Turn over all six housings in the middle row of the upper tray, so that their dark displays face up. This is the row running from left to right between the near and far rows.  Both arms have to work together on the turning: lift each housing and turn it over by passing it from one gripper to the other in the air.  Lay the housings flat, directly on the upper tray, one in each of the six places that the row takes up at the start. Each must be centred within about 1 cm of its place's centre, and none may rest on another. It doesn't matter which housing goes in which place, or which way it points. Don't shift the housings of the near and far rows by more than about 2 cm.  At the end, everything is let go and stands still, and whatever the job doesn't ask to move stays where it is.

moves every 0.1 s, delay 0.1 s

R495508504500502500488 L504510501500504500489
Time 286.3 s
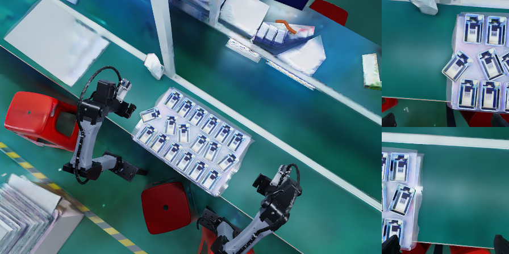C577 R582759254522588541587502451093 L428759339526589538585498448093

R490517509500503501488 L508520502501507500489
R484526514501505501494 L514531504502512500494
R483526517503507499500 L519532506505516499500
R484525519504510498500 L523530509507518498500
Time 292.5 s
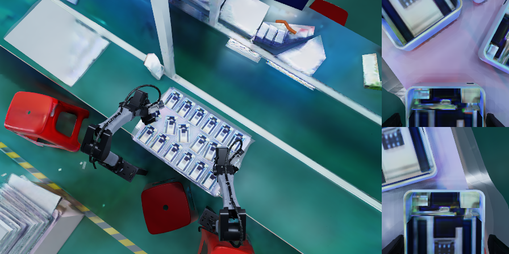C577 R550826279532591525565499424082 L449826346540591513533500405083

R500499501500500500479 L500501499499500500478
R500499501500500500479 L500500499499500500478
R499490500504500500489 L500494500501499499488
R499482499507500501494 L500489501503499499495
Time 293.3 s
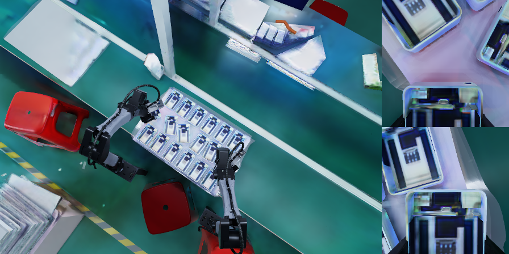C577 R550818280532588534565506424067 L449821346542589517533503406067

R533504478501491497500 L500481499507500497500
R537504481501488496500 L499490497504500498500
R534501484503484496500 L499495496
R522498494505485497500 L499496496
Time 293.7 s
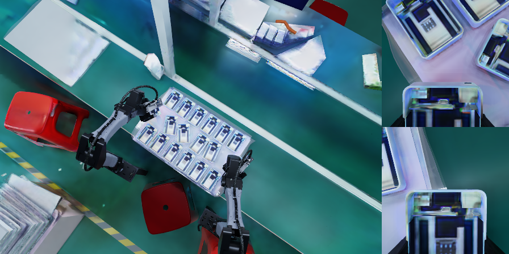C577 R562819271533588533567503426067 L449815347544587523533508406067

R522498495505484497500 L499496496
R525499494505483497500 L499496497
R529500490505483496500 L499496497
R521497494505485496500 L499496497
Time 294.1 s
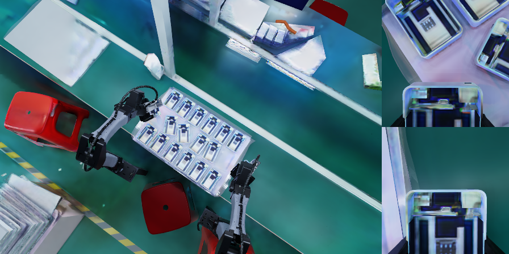C577 R571821266532588536573501432067 L449815347544587523533508406067

R511503501503485499500 L499496497
R506509505501487501500 L500497498
R506515503499489502500
R506515502499491502500
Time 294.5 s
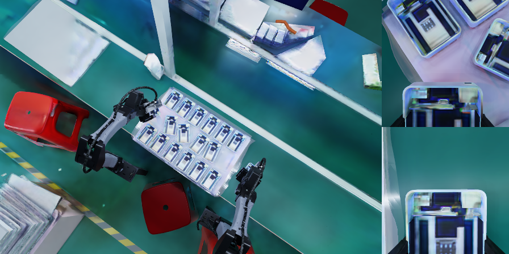C577 R577823263530588537578499438067 L449814346545586524533509406067

R502511504500493502500
R500508507501494502500
R499508507501495503500
R499506507502496503500
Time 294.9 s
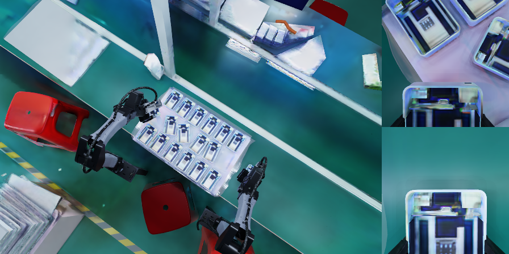C577 R578828262526591532581497441067 L449815346545586524533509406067

R500504509503497502500
R501503510503497502500
R501503510503497502500
R501500510503497501500
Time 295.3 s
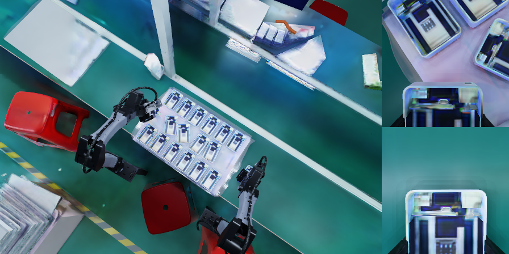C577 R578832261524593529581497442067 L449815346545586524533509406067

R501498508504497501500
R500498506504498501500
R499498506504498501500
R499498506504498501500
R499498506504498501500
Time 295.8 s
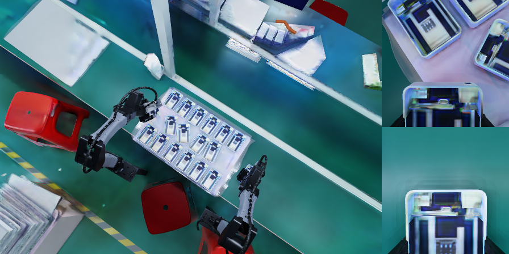C577 R578832262524592530581498442067 L449814346545586524533509406067

R500498505503498501500
R500498504502498501500
R500499502
hold
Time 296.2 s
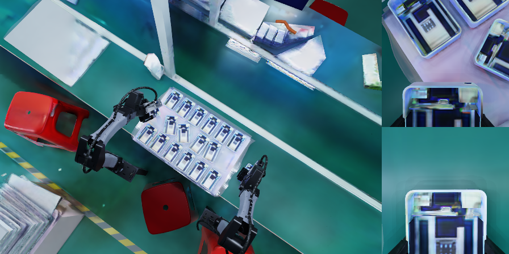C577 R578831263522592532582500443067 L449814346545586524533509406067

hold
hold
hold
hold
R500499500500500500526
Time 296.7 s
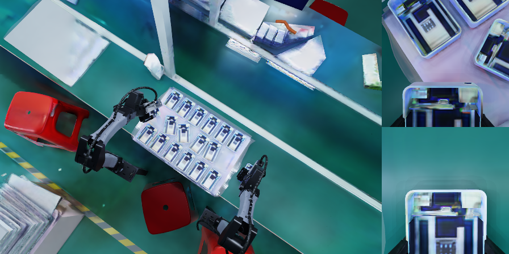C577 R578831263522592533583500444067 L449814346545586524533509406067

R500499500500500500526 L500500500
R500489500504500498516 L502499498497499498500
R501479501507500495500 L505498497494498496500
R500467501511500494500 L512494492488496491500
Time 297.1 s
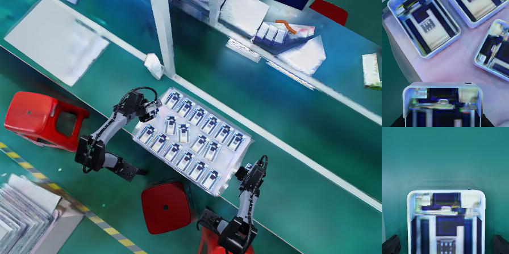C577 R578830264523591534583500444092 L449814346546586524533508406067

R499463499513500493500 L519491488483494487500
R490474500511500503500 L526488486479492485500
R482485502510499512500 L531487483477492483500
R469493508508498520500 L532488481476492484500
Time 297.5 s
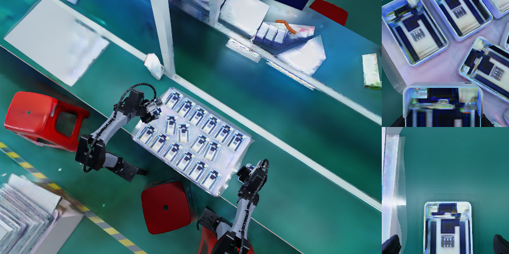C577 R579818266528584547583504444092 L454812343554582515538492408067

R460490514509497522500 L532488480477493484500
R461486516509498520500 L527489484480494487500
R458484519510498519500 L525489487482494488500
R457485520509499519500 L525489489483494488500
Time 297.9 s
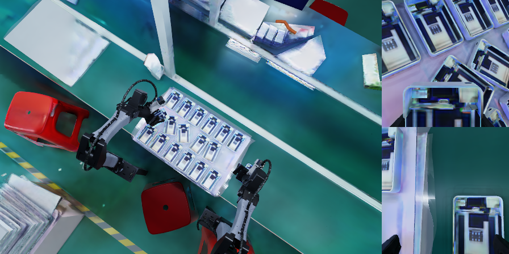C577 R570816270512583554582523447092 L462810337565576503541469414067

R455485521509499519500 L527488490483494488500
R455483522509499520500 L527488490484494487500
R456482523510500520500 L527488489483495487500
R458480524511500519500 L526490489483495487500
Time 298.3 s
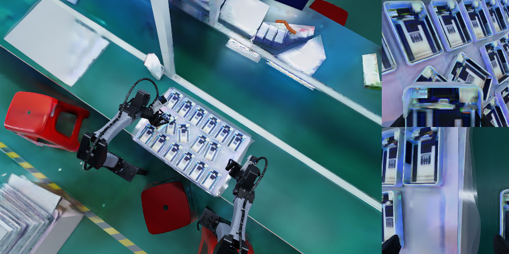C577 R558814275496580560578540452092 L468806334573568496541452422067

R458479526512500519500 L526492487483495488500
R459478526512500519500 L526493487482495488500
R459479526511500519500 L526492488483495488500
R459480526511500520500 L526491489483494488500
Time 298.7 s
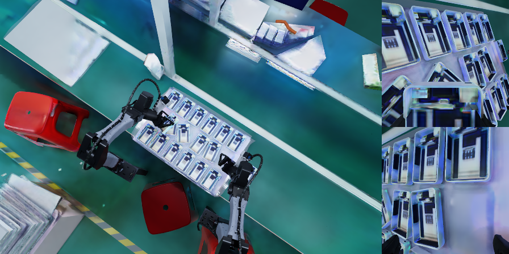C577 R545809283482572567570557457092 L475804330581558490538436433067

R458482526510500520500 L526490489483494487500
R459483526510500520500 L526489490484494487500
R458483525510500520500 L526486491484494487500
R458483525510500520500 L527484492485494486500
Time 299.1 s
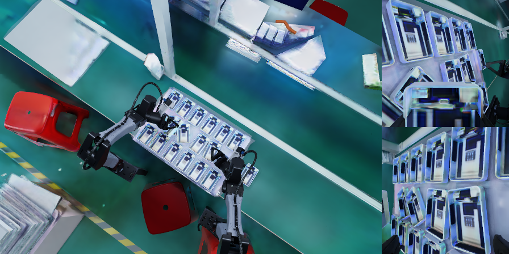C577 R533805290469561573560572464092 L482803325587548486534423447067

R459484524510500519500 L527484493485495486500
R459486523510500520500 L527485493485495486500
R460487523510500520500 L527486494486494486500
R463487521510500519500 L525487494487494487500
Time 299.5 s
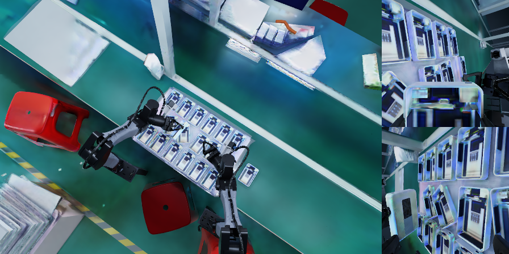C577 R520801298459549577547584472092 L489800321592535484527412461067

R473487516508500514500 L519488498491495489500
R478488513509500514500 L517487502492495489500
R480489511508500513500 L515489503492494490500
R480493510508499513500 L515492501492495491500
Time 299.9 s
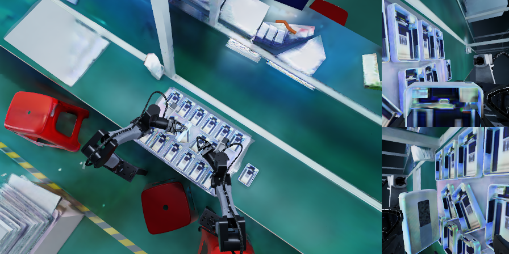C577 R512800304453538580535591478092 L493799318596525484520406473067

R481495507506499511500 L513494501493495492500
R484494505506499510500 L512493503495495493500
R486494503506499508500 L510493504497495493500
R490495501505500506500 L508494505498495495500
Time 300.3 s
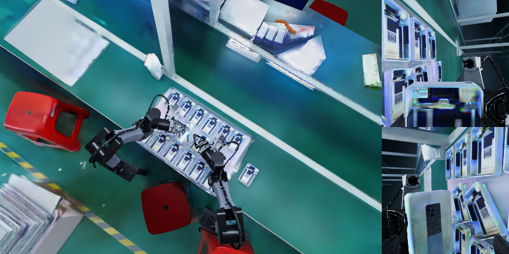C577 R507799307449529581526595482092 L496798316597518484515403482067

R490497501505499509500 L507496505496494494500
R490498501506499511500 L507497504493494492500
R489499501507498514500 L508498503491493490500
R489497499507498513500 L507496504491494491500
